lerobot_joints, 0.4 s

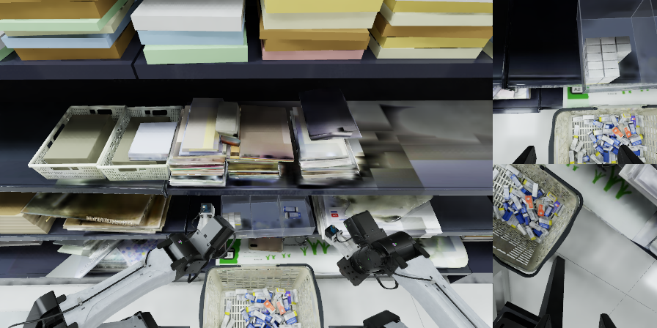R joints 20 58 50 -72 1 -16, 166 -252 127, 18 5 -98, 58 -82 6, 37. L joints -47 71 52 -44 -24 -41, 247 143 138, 58 -3 -81, -2 -100 3, 63. Camera -83 35 882, 65 0 -76, 0 -100 0
{"right_j1.pos": 19.9, "right_j2.pos": 58.0, "right_j3.pos": 50.0, "right_j4.pos": -71.7, "right_j5.pos": 0.8, "right_j6.pos": -15.9, "right_grip.pos": 39, "left_j1.pos": -47.3, "left_j2.pos": 70.5, "left_j3.pos": 51.8, "left_j4.pos": -43.8, "left_j5.pos": -23.8, "left_j6.pos": -41.4, "left_grip.pos": 66}

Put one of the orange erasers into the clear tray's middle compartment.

{"right_j1.pos": 36.6, "right_j2.pos": 73.9, "right_j3.pos": 30.6, "right_j4.pos": -38.1, "right_j5.pos": 2.9, "right_j6.pos": -4.1, "right_grip.pos": 39, "left_j1.pos": -9.7, "left_j2.pos": 55.1, "left_j3.pos": 45.8, "left_j4.pos": -57.9, "left_j5.pos": -0.3, "left_j6.pos": -1.9, "left_grip.pos": 65}
